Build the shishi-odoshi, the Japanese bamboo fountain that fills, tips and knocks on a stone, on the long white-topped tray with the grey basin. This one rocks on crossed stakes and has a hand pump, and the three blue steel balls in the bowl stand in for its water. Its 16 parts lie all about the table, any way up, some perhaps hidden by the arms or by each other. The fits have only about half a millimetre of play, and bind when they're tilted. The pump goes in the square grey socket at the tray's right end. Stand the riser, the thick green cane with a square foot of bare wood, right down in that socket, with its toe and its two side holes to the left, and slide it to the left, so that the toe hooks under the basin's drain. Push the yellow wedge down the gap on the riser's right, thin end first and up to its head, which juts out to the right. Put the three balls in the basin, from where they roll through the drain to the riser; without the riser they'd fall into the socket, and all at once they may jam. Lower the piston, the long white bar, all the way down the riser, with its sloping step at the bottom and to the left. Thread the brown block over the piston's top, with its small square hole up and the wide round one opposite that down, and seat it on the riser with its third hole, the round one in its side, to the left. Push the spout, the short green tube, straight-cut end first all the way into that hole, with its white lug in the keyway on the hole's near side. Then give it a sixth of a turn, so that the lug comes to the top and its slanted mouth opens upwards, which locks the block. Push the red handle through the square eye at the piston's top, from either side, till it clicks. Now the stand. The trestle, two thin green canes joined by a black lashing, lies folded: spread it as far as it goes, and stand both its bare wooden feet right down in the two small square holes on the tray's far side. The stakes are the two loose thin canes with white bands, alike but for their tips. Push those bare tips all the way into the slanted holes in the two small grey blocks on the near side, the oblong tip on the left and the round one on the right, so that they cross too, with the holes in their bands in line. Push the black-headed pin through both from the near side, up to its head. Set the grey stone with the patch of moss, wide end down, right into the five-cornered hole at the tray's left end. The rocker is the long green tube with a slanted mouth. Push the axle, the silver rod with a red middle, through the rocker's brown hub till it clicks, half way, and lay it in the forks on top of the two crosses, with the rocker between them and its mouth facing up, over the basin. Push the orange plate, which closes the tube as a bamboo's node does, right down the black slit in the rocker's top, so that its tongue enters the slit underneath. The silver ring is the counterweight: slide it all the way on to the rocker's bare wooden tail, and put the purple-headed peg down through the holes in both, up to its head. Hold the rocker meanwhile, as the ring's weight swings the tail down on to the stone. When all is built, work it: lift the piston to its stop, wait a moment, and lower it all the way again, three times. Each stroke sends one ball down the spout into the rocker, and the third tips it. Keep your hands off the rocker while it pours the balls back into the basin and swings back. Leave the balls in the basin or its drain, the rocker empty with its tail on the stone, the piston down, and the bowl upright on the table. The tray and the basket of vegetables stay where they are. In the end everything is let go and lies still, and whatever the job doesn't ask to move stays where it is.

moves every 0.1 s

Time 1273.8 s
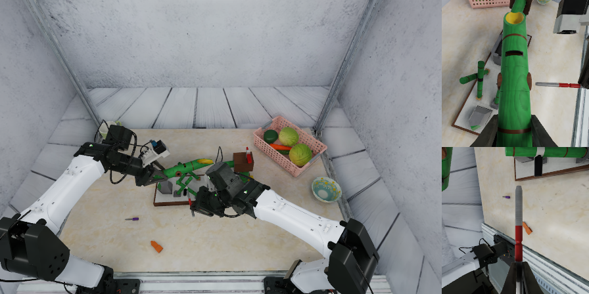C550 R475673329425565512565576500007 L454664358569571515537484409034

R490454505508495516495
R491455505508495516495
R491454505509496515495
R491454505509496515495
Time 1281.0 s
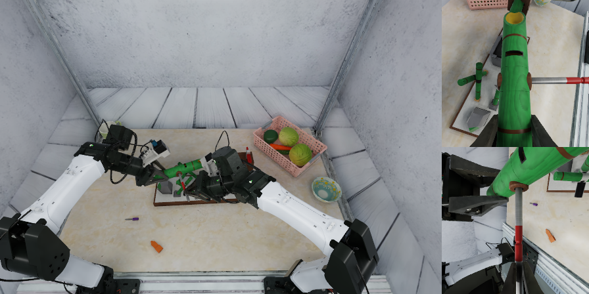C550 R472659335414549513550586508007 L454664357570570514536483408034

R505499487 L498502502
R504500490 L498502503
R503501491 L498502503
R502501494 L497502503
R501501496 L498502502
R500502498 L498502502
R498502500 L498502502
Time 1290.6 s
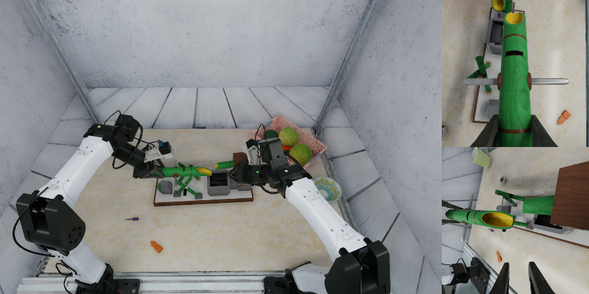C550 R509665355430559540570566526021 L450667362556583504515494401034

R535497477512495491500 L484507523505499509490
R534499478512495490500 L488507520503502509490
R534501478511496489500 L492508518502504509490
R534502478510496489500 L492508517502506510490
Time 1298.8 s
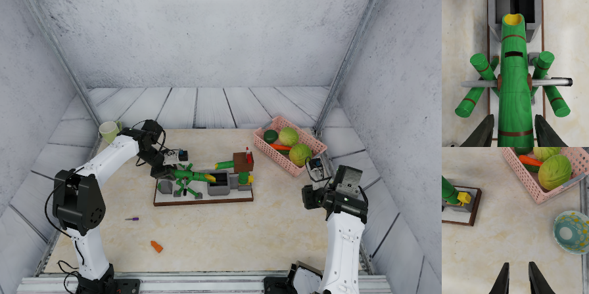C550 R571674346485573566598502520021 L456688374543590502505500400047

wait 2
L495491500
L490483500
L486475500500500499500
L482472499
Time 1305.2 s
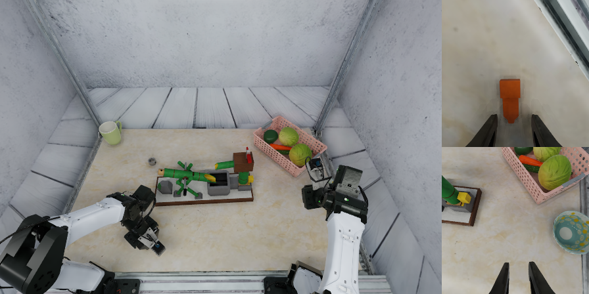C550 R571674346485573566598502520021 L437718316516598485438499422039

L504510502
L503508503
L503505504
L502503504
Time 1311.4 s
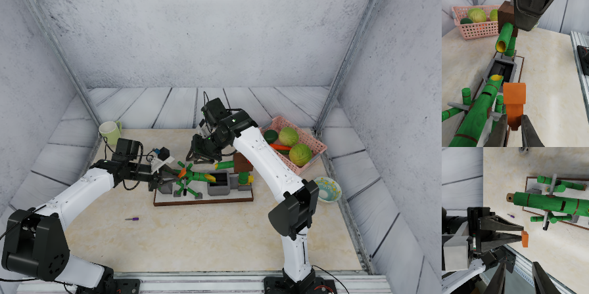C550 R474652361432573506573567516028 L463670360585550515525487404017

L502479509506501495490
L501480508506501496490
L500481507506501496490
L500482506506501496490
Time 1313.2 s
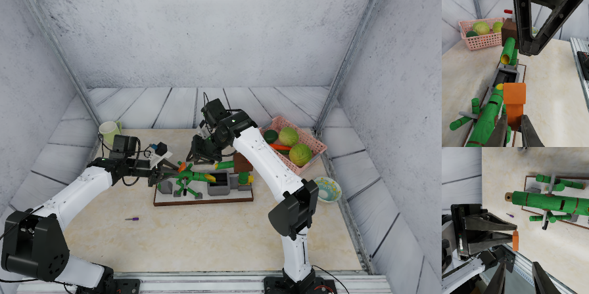C550 R474653360432574505573566515028 L463665362588545517524491403017

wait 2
R493504501
R488509501501500499500
R488509502
R488512502
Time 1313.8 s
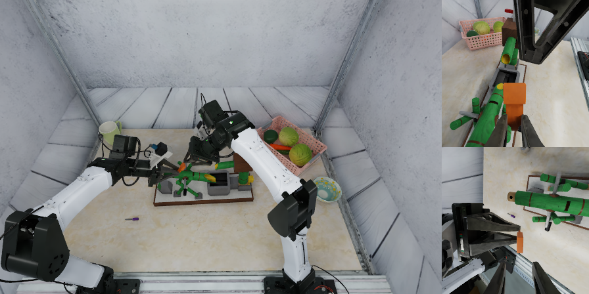C550 R472653360432573505572567517028 L463665362587545517524491403017

R489514505
R491517506500502497500
R491516506500502497500
R491517506499502497500
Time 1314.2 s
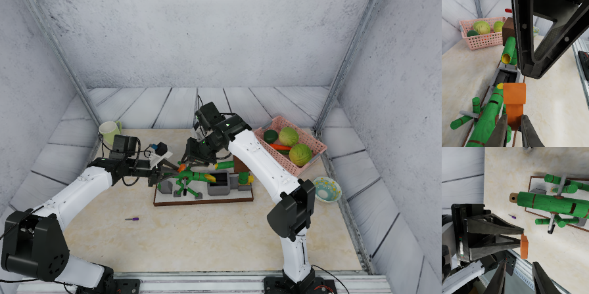C550 R470654360431573506572567518028 L463665362587545518524491403017

R493517506499502497500
R493518506499502497500
R493519506498502497500
R493518506499502497500
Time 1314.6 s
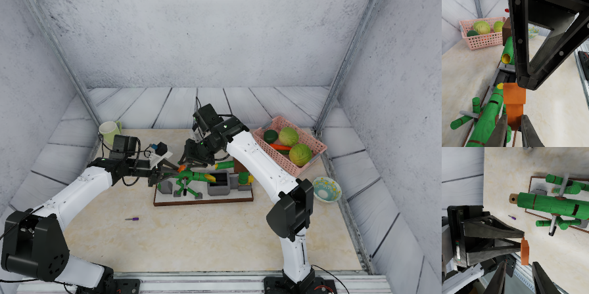C550 R468656360431573506572567518028 L463665362587545518524491403017

R494516506499502497500
R495515505499502497500
R496514505498502497500
R497514505498502497500
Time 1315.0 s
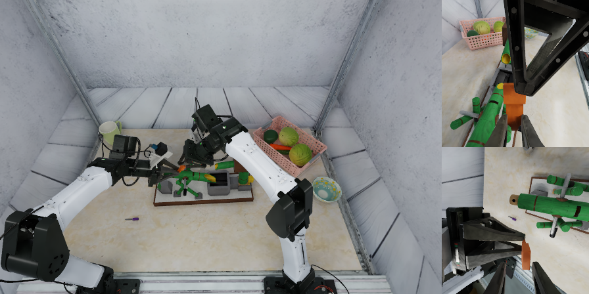C550 R467657360431572506572567518028 L463665362587545518524491403017

R497514505498502497500
R498513505498502497500
R498512504499502497500
R499507502
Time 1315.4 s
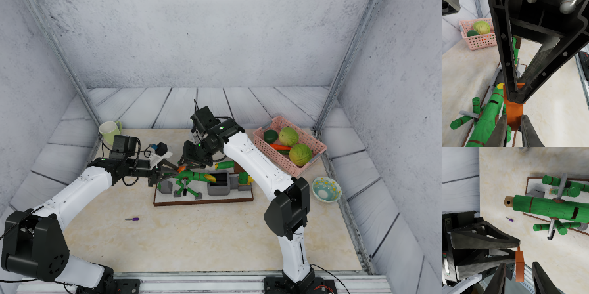C550 R467660361433574506574565516028 L463665362587545518524491403017

hold
hold
hold
hold
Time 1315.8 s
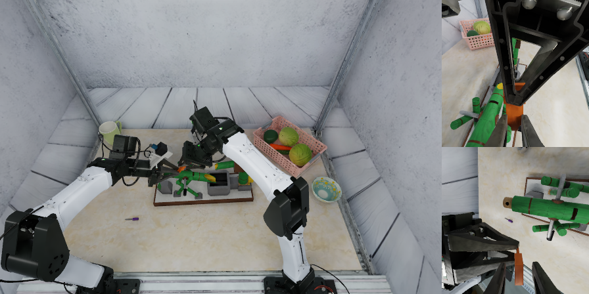C550 R466660361434575507575565516028 L463665362587545518524491403017

R500499499500499500472
R500499499500499500472
R500499499500499500489
R500499499500500500495
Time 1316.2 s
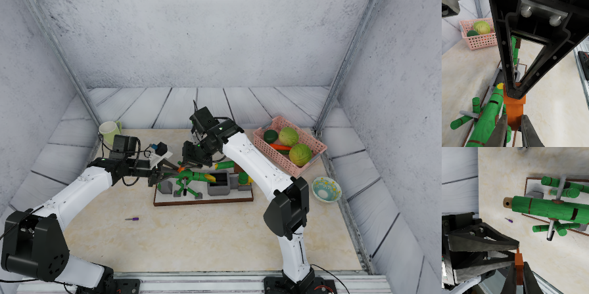C550 R466660361434575507574565516007 L463665362587545518524491403017

R501499500500500500495
R501499500500500500495
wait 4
L500500500500500500514
L500500500500500500514
L500500500500500500512
hold
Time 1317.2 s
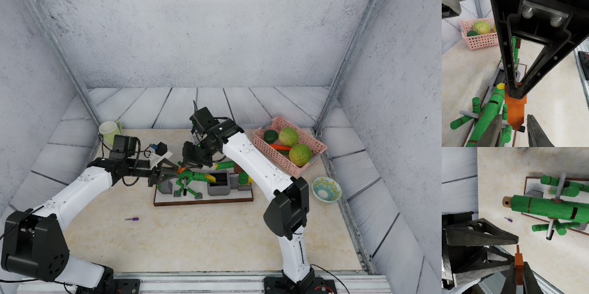C550 R467661361434575506575565515007 L463665362587545518524491403029

hold
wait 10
R504503505502502497494 L492496499
R508507510503504493494 L484492497
R515512517505507488494 L473489494499498501500
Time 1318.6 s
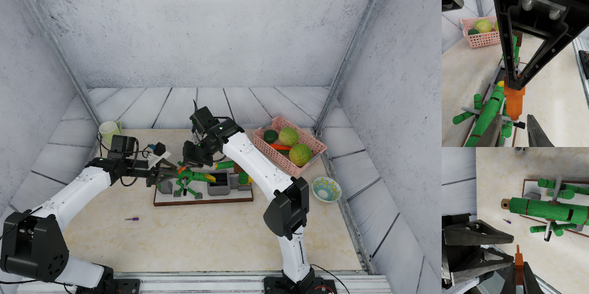C550 R467660362436576510576563516007 L460665362587546519526491404029

R521518522506510483494 L467485492499497502500
R525527524506511479494 L466487490498494503500
R528532525505512477494 L466492488497491505500
R524534522504510479494 L466501488495487507500
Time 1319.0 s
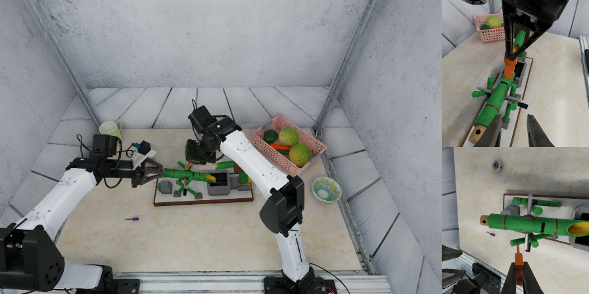C550 R472665369450584521587548512007 L449661360583549527535492407029

R520534518504509481494 L465510489493483509500
R512532512503506486494 L464519491491480510500
R507531508502504490494 L463522493489478511500
R503527504500503493494 L462521495489477510500
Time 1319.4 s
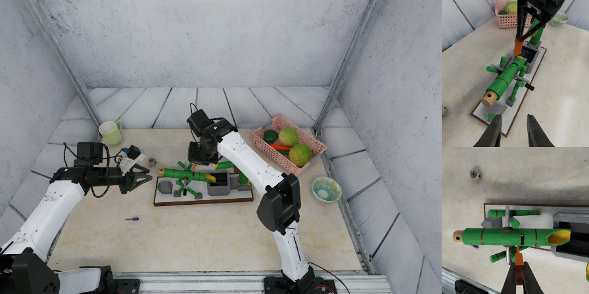C550 R476672373461589526592538509007 L439664357572557539552493415029

R501520501499502496494 L461519495490476510500
R500513501500501497494 L460520494490475509500
R500512500 L460519494490475509500
R501512499499501497494 L460519494490474509500
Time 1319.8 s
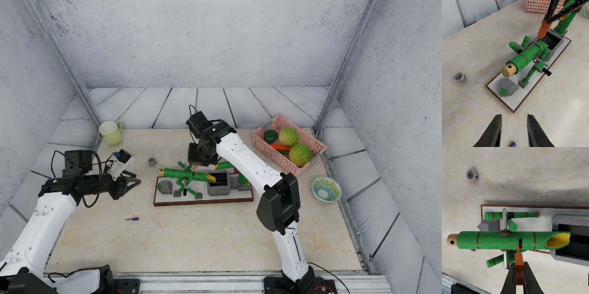C550 R476673374463589527593537509007 L427667356556565551571494430029

R501512498498501497494 L462519495491475508500
R501510498 L471516496492481506500
R501507499 L473514497493483505500
R501506499 L476512498494485504500
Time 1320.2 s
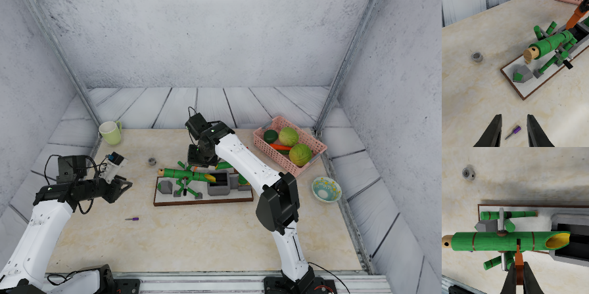C550 R476675374464589527593535508007 L419671354541571557583496445029

R501504499 L477512496495486504500
R500502499 L480510497496488503500
R500501500 L486508498496491502500
L487507499496492502500
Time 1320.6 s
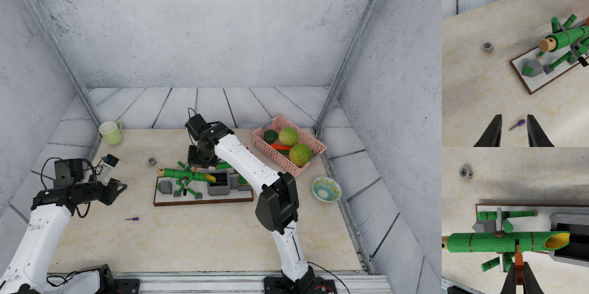C550 R476676374465590526594534507007 L414672354534573559588497454029

L488507499497492502500
L487507498497492502500
L487507498497492502500
L487505499497492502500
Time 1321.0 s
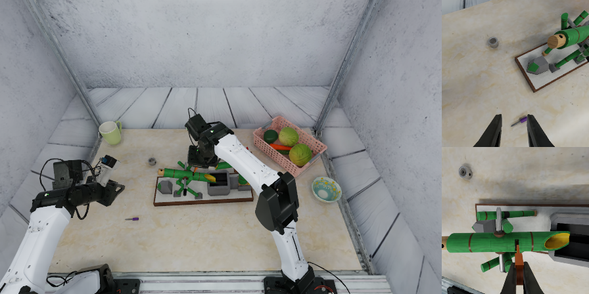C550 R476676373465590526594534507007 L412673353529575560591498459029

L490505500498494502500
L492505500498496501500
L494504500498497501500
L495503500498497501500
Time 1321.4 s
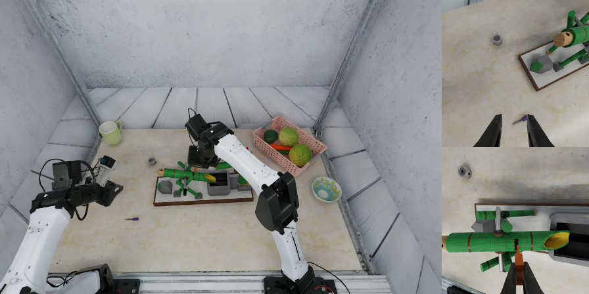C550 R476677373465590526594534507007 L410674353527575560592498461029

L496503500
R500498500 L497503500
R500498500 L498502500
L498502500
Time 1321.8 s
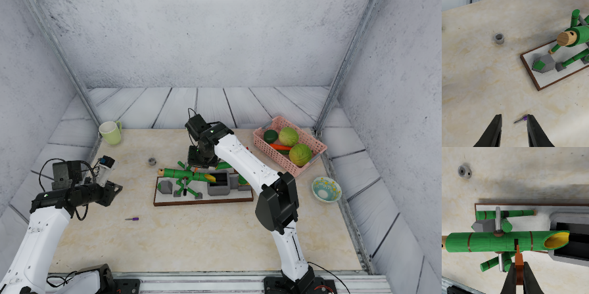C550 R476677373465590526594534507007 L410674353525576560593499463029

hold
hold
hold
hold
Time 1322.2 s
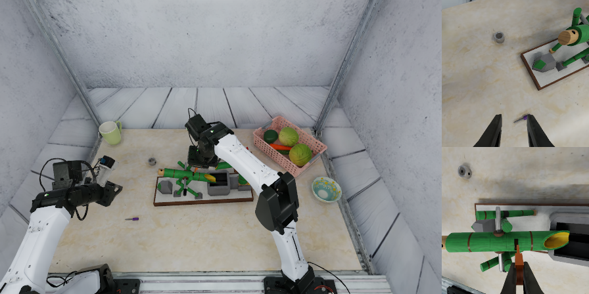C550 R476677373465590526594534507007 L409675353525576560593498463029

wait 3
R499499500502499501494
R498500499504499502494
R498500499503499502494
R499496498503499502494
